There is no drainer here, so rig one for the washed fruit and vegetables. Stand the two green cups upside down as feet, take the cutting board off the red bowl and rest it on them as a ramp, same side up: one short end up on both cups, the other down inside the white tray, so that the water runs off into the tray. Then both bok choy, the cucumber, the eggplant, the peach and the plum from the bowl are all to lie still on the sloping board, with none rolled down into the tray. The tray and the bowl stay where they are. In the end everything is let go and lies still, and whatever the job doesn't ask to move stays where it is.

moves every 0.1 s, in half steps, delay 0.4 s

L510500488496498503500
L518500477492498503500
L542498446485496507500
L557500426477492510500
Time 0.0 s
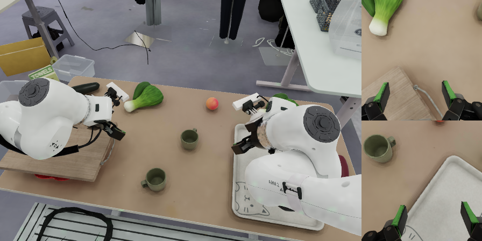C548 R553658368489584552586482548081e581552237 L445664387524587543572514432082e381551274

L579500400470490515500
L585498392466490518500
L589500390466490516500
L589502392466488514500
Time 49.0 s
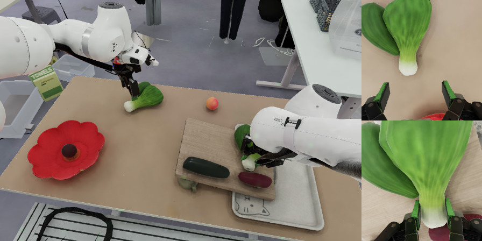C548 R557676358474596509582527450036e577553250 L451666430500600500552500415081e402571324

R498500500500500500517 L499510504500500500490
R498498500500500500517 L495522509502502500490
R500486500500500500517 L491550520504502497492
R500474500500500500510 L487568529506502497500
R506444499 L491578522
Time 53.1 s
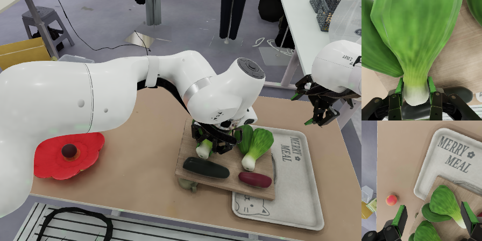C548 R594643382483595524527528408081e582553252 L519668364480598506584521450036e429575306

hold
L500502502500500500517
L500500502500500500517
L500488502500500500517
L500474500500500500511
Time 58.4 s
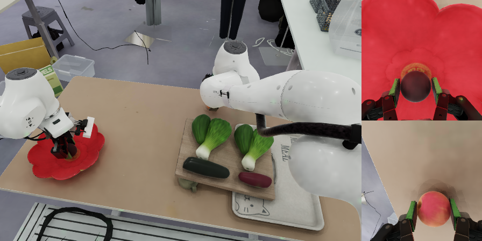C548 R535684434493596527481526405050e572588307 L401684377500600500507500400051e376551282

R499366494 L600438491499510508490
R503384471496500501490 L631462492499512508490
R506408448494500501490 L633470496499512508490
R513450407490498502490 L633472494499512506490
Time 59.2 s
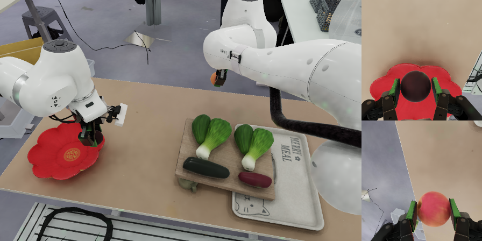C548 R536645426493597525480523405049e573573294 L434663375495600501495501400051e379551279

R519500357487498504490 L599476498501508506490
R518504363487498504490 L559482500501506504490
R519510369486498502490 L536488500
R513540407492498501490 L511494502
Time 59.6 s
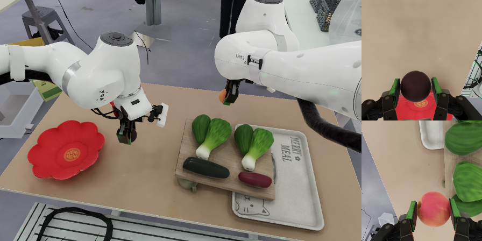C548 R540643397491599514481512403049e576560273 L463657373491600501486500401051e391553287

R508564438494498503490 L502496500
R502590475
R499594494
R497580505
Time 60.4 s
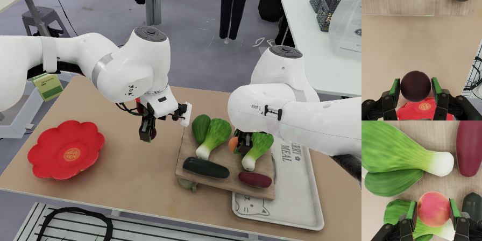C548 R545665363489599501482499402049e578553254 L475655372489599502483500402051e398555292

R496504501
hold
hold
hold
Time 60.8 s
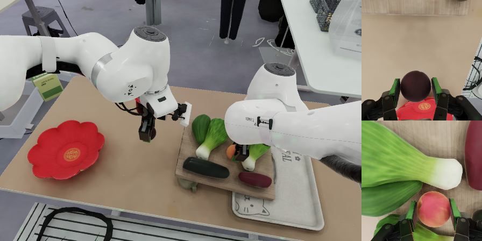C548 R545672363489599501482499402049e577554258 L475654372489599502483500402051e398555292

R498498500502500500517
R498498500500500500517
R500486500500500500517
R500472500500500500511
R506438499 L512498500
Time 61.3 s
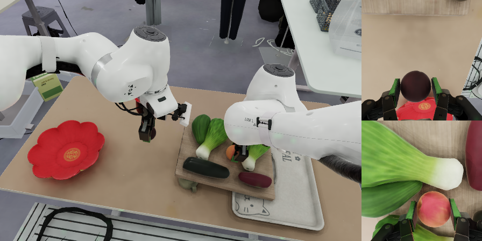C548 R544672363489599502482500402049e577554258 L475654372489599502483500402051e398555292

R514418498 L522496500
R546416496498500498515 L553490499
R572430494497500496515 L573486498
R610458494499500494511 L601480495
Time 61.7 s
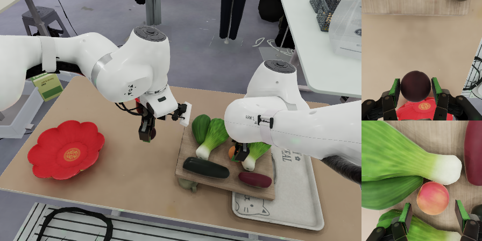C548 R544667364489599502483500402066e578554256 L475654372489599502483500402051e398555292

R626472489499498492500 L611478496
R636482487499500492500 L599492498
R634480490499500492500 L577510499
R632480490499498492500 L541540503
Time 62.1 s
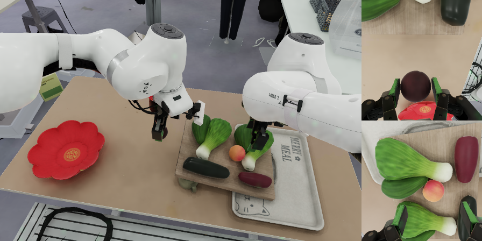C548 R556651363490600502482500402081e579552248 L487652371489599502482500402051e404557295

R632480490499498494500 L520558501
R614482493499500494500 L506560501
R598484492 L504552501
R560490496497500496500 L502534502
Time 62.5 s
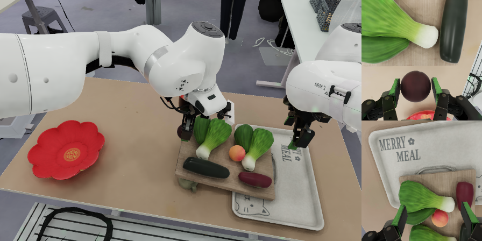C548 R584647360496600501482500402081e582552243 L505652370489599502483500402051e415563302

R540496499 L502526502
R514500502 L500512502
R506500501 L500504502
L500504502
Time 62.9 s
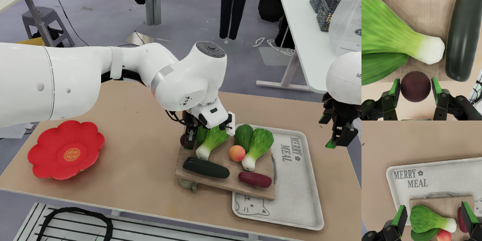C548 R607643359499600501482500402081e584552243 L507663370489599501483499402051e418566304

L500504502
L500504502
L500502502
L500502502
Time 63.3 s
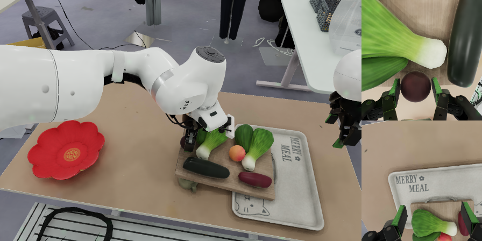C548 R610643359499600500482500402081e585552244 L507666370489599501483499402051e418566304

hold
L500502502500500500517
L500502502500500500517
L500488502500500500517
L502472500500500500512
L494432499
L486410498
L452414506497502496514
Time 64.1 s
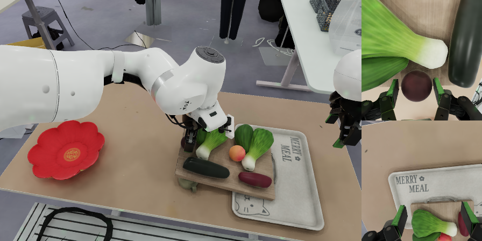C548 R610643359500600500482500402081e585552244 L507666370489599502483500402060e418566304

L427436512497502494514
L390468518496500490512
L375482519496500488500
L381494518496500488500
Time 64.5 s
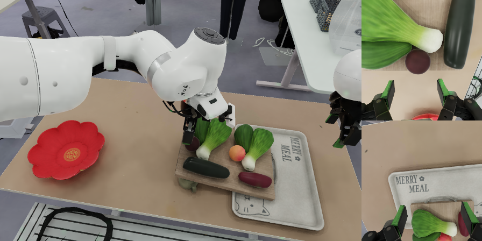C548 R610643359500600500482500402081e585552244 L505652371489599503482501402069e414563301

L401494517498500490500
L442494506499502494500
L466496502499502496500
L489496498
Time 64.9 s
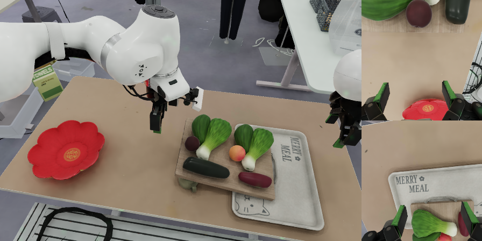C548 R610643359500600500482500402081e585552244 L481645377496600501483500401082e400556294

hold
L501498496
L501496496
L502496498
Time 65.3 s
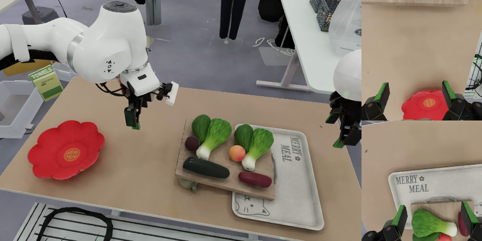C548 R610643359500600500482500402081e585552244 L469645379499600501482500402082e392553289

hold
hold
hold
hold
hold
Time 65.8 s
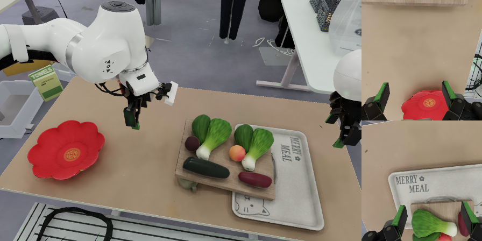C548 R610643359500600500482500402081e585552244 L469644379500600500482500402082e392553289

hold
hold
hold
hold
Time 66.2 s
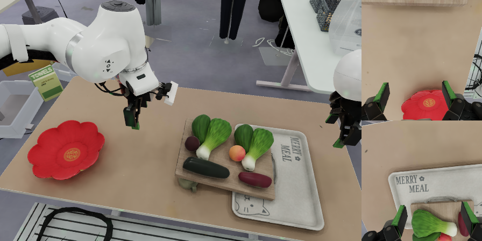C548 R610643359500600500482500402081e585552244 L469644379500600500482500402082e392553289

hold
hold
hold
hold
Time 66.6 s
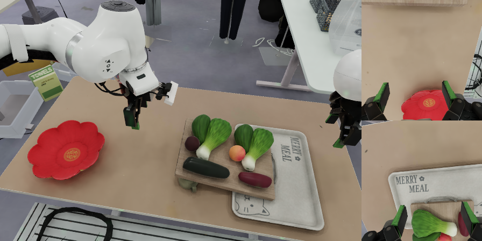C548 R610643359500600500482500402081e585552244 L469644379500600500482500402082e392553289

hold
hold
hold
hold
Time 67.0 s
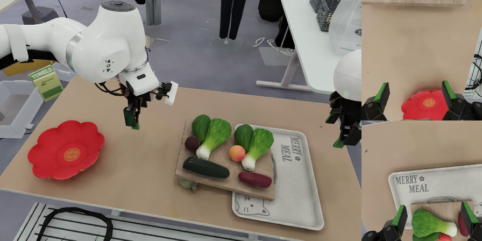C548 R610643359500600500482500402081e585552244 L469644379500600500482500402082e392553289

done
